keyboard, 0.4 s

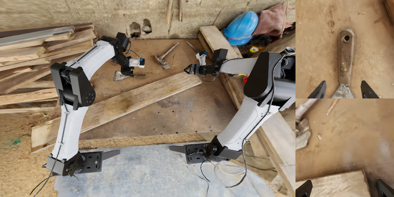R 323 530 483, -41 71 57, 91 35 22, 95. L -89 508 443, 33 93 17, 2 18 -98, 54. Camera 563, 2 90 43, 100 -3 0

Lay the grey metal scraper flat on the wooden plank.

L> d2 f28 w2 e1
